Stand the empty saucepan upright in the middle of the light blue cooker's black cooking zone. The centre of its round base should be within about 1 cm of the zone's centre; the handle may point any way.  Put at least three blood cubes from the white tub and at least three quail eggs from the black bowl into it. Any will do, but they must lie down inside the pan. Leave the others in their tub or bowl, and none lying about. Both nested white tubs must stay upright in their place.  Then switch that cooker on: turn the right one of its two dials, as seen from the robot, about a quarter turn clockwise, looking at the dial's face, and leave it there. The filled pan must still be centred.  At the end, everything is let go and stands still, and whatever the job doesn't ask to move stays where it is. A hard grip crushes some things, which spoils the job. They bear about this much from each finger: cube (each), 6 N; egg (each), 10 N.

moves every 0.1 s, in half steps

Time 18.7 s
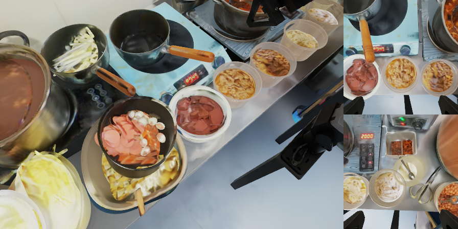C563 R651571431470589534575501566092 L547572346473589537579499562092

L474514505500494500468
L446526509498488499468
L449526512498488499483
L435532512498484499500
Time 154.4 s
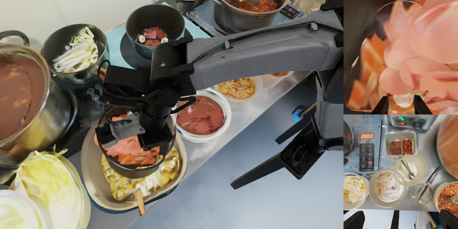C563 R651571431470589534575501566092 L482625292475595482462507592033

L495510497
L498504499
hold
hold
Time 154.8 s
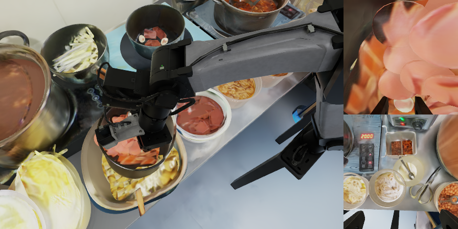C563 R651571431470589534575501566092 L482626292475595482462507592033

hold
L500502500500498500487
L500500500500498500487
L500502500500498500492
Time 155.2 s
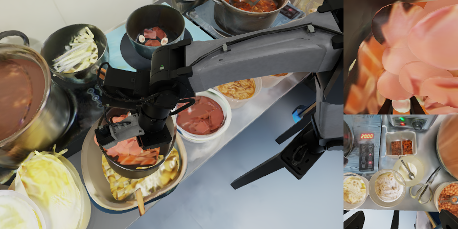C563 R651571431470589534575501566092 L481626292474595483462507592021

hold
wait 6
L500500500500500500505
L500500500500500500505
hold
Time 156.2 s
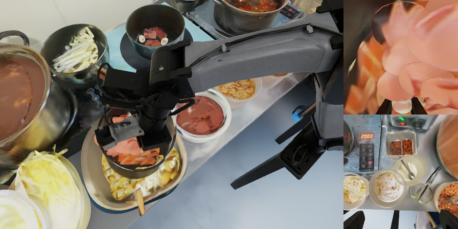C563 R651571431470589534575501566092 L481626292475595482462507592024

hold
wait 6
L501498502500500500493
L501498502500500500493
hold
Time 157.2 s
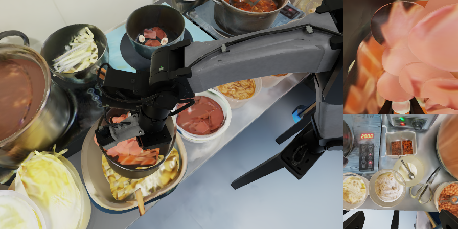C563 R651571431470589534575501566092 L481626292475595482462507592020

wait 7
L508478506
L516456512
L526424518
L531390522
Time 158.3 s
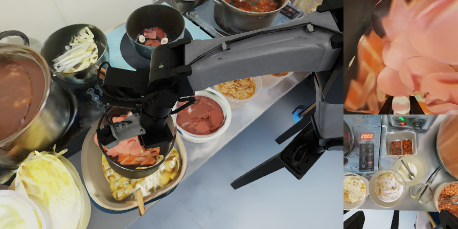C563 R651571431470589534575501566092 L483625293477596482461508592020

L531366543498506507500
L531354564499512511500
L528384583499524511500
L524418591499532511500
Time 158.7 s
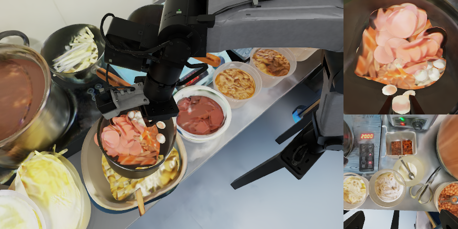C563 R651571431470589534575501566092 L485609303472594483468508594020

L521448579498532507500
L514460579496534507500
L512464580496538509500
L509462581497538511500
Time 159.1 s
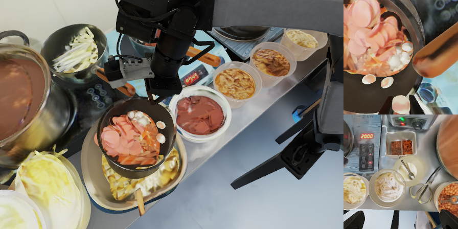C563 R651571431470589534575501566092 L488607316470594486483509598020

L506458586498540513500
L499456590499540517500
L495454591499540519500
L492452596500542521500
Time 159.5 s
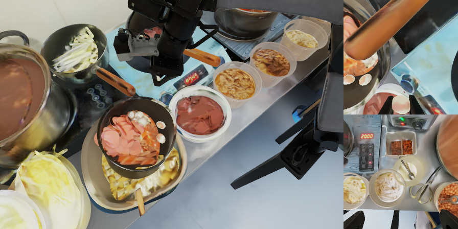C563 R651571431470589534575501566092 L490607329466594490500511599020

L490450595500544521500
L486448589500540521500
L483446592502542522500
L480452597502542520500
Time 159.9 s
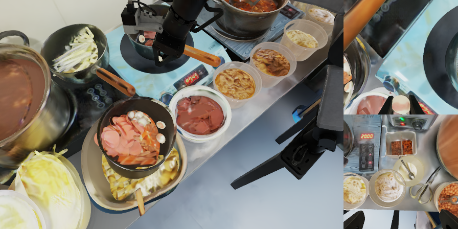C563 R651571431470589534575501566092 L490603342460592496518512598020

L483464592501542518500
L482472597501542516500
L484480596498542513500
L484482596499540513500
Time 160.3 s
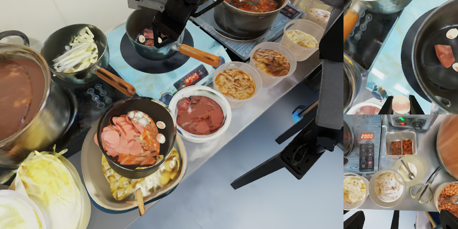C563 R651571431470589534575501566092 L490600355455589503534515593020

L486482575501532510500
L490484561501528510500
L489482555503526510500
L489484557503526510500
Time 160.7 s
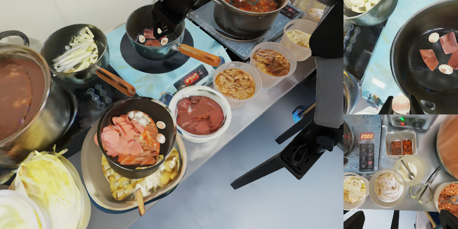C563 R651571431470589534575501566092 L489600362454588506543517588020

L490484559503524510500
L491486555504522507500
L492486550504520507500
L492486544504518505500
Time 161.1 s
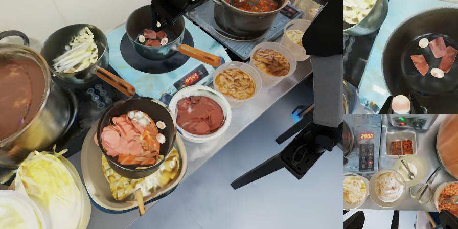C563 R651571431470589534575501566092 L489599367452587508549518585020

L496486543504518505500
L498488542504518505500
L502492537503518503500
L499492532502516501500
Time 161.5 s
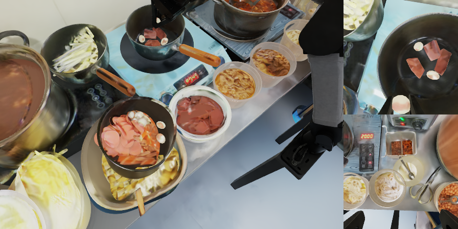C563 R651571431470589534575501566092 L488598370451587510551519584020

L498492528504514501500
L499494525504512501500
L502496522504512501500
L502496522504510501500
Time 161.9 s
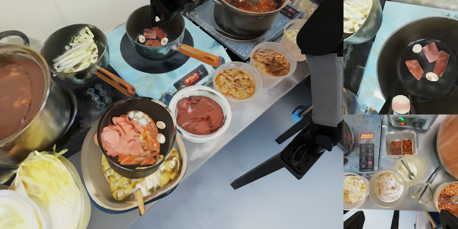C563 R651571431470589534575501566092 L488598371451586511553519583020

L502496520504510501500
L501496516504506501500
L497496511
L496496507
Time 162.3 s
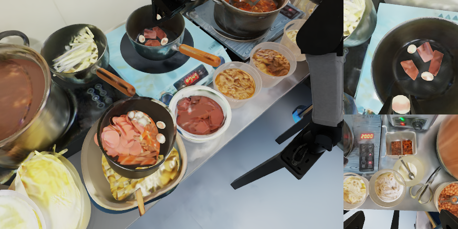C563 R651571431470589534575501566092 L489598372452587514556518581020

L495496504
L495496504
L495496504
L496498501
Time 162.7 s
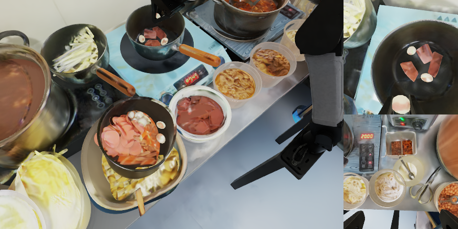C563 R651571431470589534575501566092 L488597373452586514556518581020

hold
hold
hold
hold
L486524502
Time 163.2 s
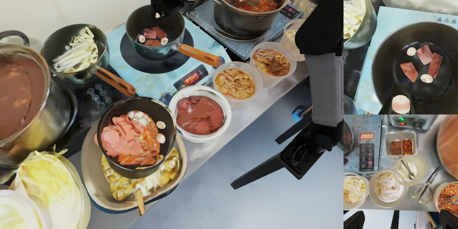C563 R651571431470589534575501566092 L488597373451586515556518581020

L473548508
L460572512
L455586509
L458586506
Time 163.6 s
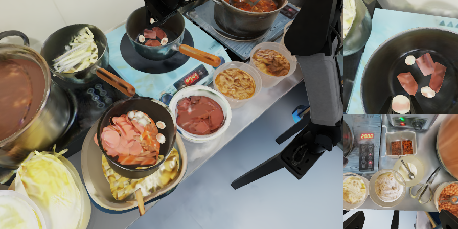C563 R651571431470589534575501566092 L483606377451586515556518581020

L469560501
L472546496
L471538492
L471540492
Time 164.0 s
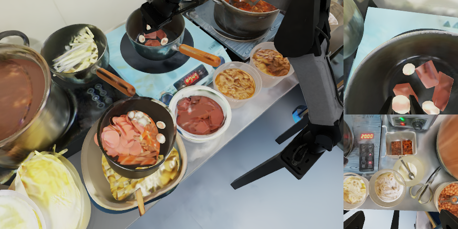C563 R651571431470589534575501566092 L480613379451586515557518581020

L474540491
L476530490
L479518491
L477512492
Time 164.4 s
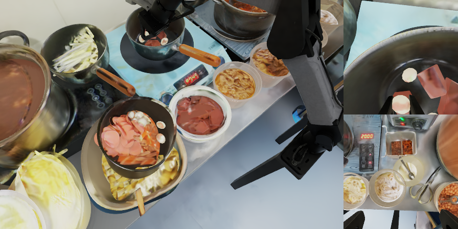C563 R651571431470589534575501566092 L478618379452587515557518580020

L476512490
L476514490
L478512490
L482506488
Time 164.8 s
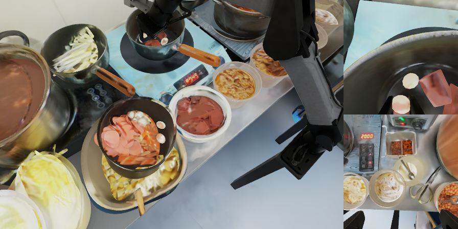C563 R651571431470589534575501566092 L477620380452587515557518580020

L485500490
L488498487
L488498487
L488500487
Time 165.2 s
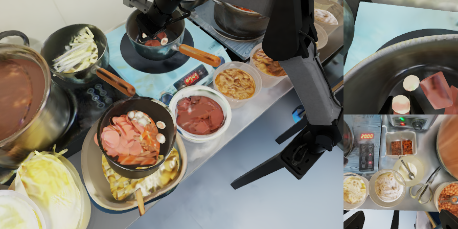C563 R651571431470589534575501566092 L476620379452586515557518581020

L490500488
L494500493
hold
hold
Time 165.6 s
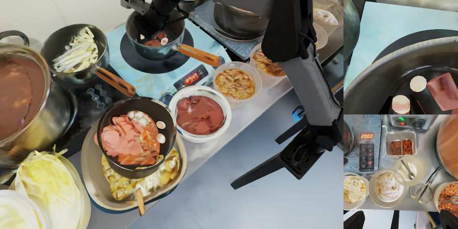C563 R651571431470589534575501566092 L475620378451586515556518581020

hold
L502502501498502501509
L502500501498502501509
L502500501500500500506
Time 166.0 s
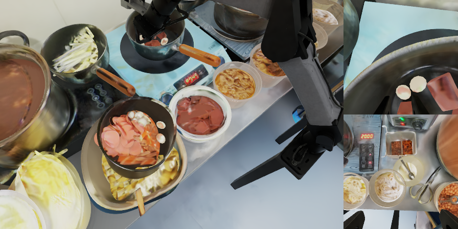C563 R651571431470589534575501566092 L475620378451586515556518581028

hold
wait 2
L517476495
L532450489
L554416478
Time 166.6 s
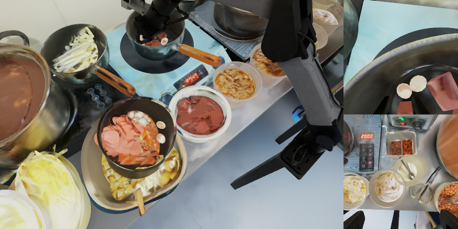C563 R651571431470589534575501566092 L475621378452587514556518581028

L574378468
L602360464501500498500
L586386473
L600414471500498492500
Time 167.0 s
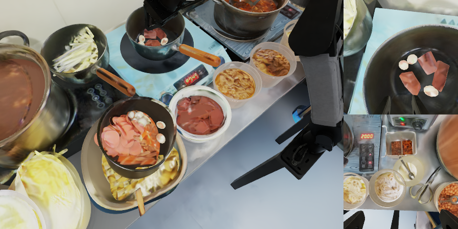C563 R651571431470589534575501566092 L484603375450585517557518580028

L606464470496498480500
L621494465493498469500
L622494469496500466500
L623494471499500467500
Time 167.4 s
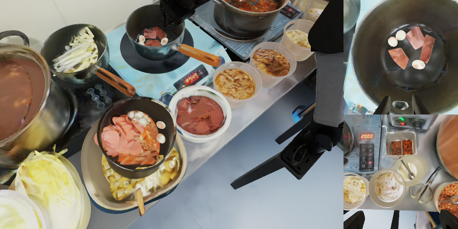C563 R651571431470589534575501566092 L497603372460591515560514579028

L625494471501498466500
L625496471501498466500
L623496473501498468500
L625500472501498466500
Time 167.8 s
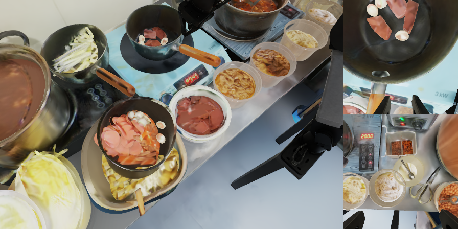C563 R651571431470589534575501566092 L512605370474595515562505578028

L625500472501498466500
L621506474500500465500
L619512472500500465500
L613516474498498465500
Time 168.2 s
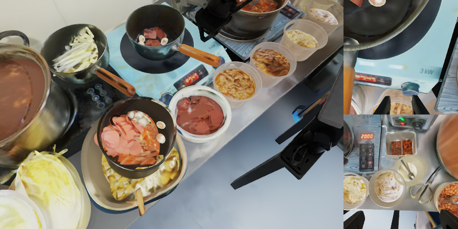C563 R651571431470589534575501566092 L526609368487598515564496577028

L589508477499498473500
L566510483499496482500
L549514484501496487500
L541518484500496492500
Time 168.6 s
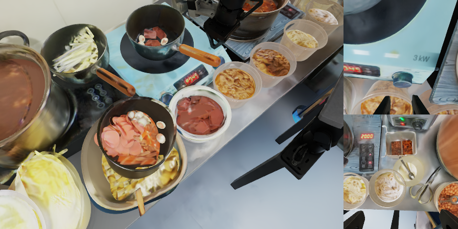C563 R651571431470589534575501566092 L533615367496599513563492577028

L533514491503496495500
L526506495
L524498497
L524496495
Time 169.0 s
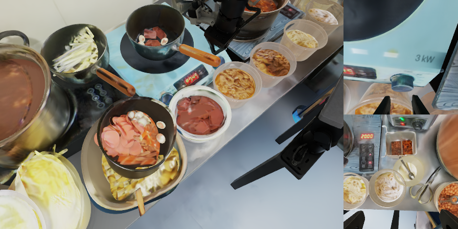C563 R651571431470589534575501566092 L534619366497599513563492577028

L524494495
L524496495
L524496495
L526490495
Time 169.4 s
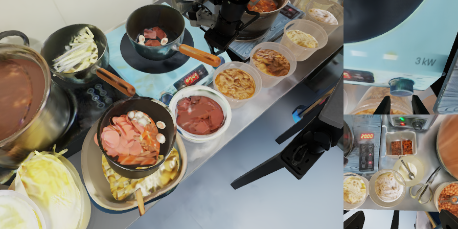C563 R651571431470589534575501566092 L534622367497599514563491577028

L525486493
L523482491
L523482491
L524482489
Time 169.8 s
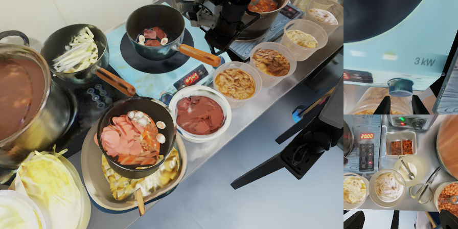C563 R651571431470589534575501566092 L535621367496599515563491577028

L521484492
L517490493
L512500492
L508506491495500495500
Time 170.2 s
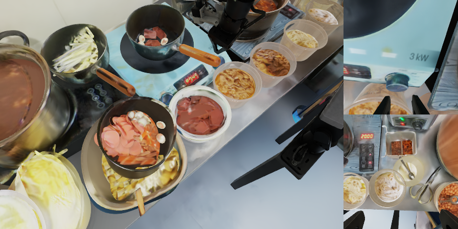C563 R651571431470589534575501566092 L536619367496598517562490578028

L506506492495500495500
L503502495
hold
hold
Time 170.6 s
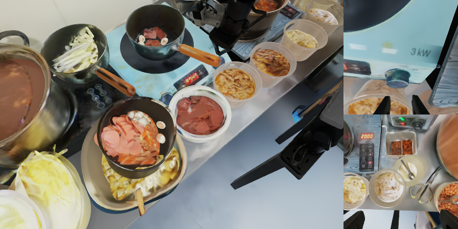C563 R651571431470589534575501566092 L537619366497599515562490578028

L497500503
L495500504
L495500504
L495500504
L495502504
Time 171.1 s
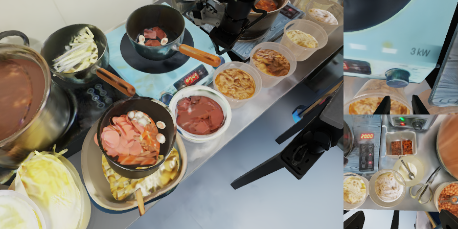C563 R651571431470589534575501566092 L537619366497599515562490578028

L497504503
L498506501
L498506501
L500504500
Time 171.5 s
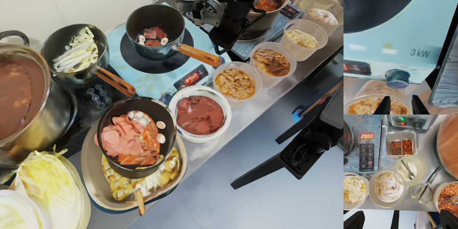C563 R651571431470589534575501566092 L537619366497599515562490578028

hold
hold
hold
L498500501501500502524
L500500500501500502524
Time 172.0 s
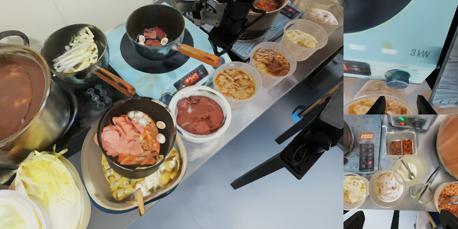C563 R651571431470589534575501566092 L537619366498599515562490578046

L500500500501500502512
hold
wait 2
L498520499
L498534499
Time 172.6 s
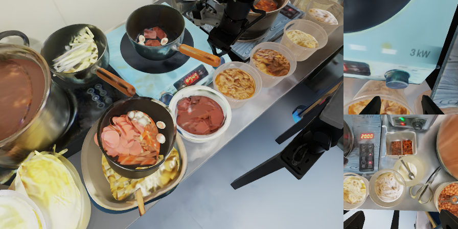C563 R651571431470589534575501566092 L537620366498599515562490578051

L496536499
L494534502
L491534505
L492536502
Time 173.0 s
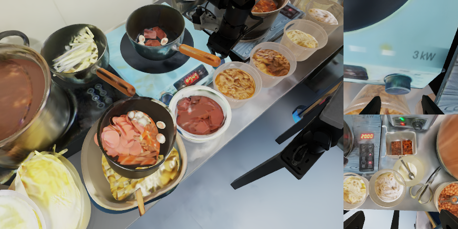C563 R651571431470589534575501566092 L537624366498599515562490578051

L494536502
L494532500
L496530499
L497530497
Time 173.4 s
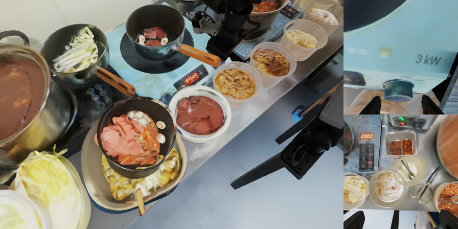C563 R651571431470589534575501566092 L537627366497599515562490578051

L497530497
L497524497
L496518499
L496514499
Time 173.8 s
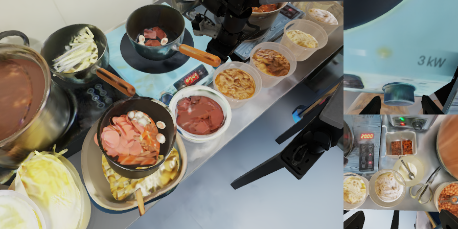C563 R651571431470589534575501566092 L537629366497599515562490578051

L498514499
L497514497
L497514497
L499512496
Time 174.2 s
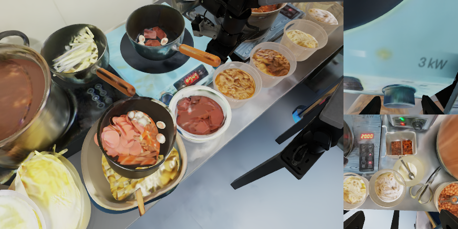C563 R651571431470589534575501566092 L537630366497599515562490578051

L499508498
hold
hold
hold
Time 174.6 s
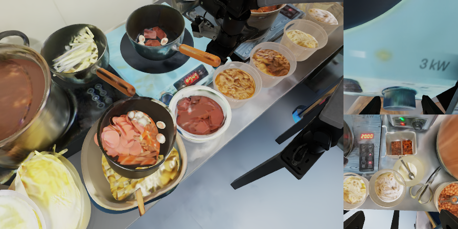C563 R651571431470589534575501566092 L537630366497599515562490578051

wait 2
L499500498500500500495
L499500498500500500495
L500500500500500500492
L500500500500502500492
